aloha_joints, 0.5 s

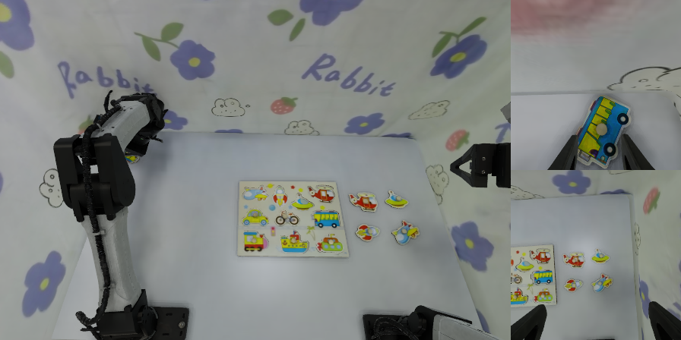R joints -13 77 98 -83 -6 -10, 277 -356 303, 47 -1 -88, -2 -100 0, 94. L joints 5 139 114 -60 -45 -83, 470 470 46, -1 71 -70, 100 0 -1, 40. Camera 56 50 678, 48 1 -88, 3 -100 0
[0.081, 2.429, 1.982, -1.048, -0.794, -1.453, 0.43, -0.234, 1.343, 1.706, -1.450, -0.104, -0.182, 1.00]

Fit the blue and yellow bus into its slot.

[0.096, 2.489, 2.003, -1.006, -0.790, -1.433, 0.43, -0.234, 1.343, 1.706, -1.450, -0.104, -0.182, 1.00]
